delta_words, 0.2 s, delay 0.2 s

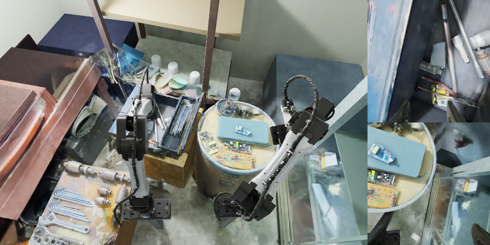R 372 697 385, 19 88 43, 97 -24 5, 93. L -207 944 631, -21 92 32, 97 23 -3, 42. Camera 1135, -1 85 53, 100 1 0

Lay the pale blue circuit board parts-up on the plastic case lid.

R right 0 tipaway 0 L left 1 down 97 away 21 tipaway 2 cw 4 tipleft 3 open 1
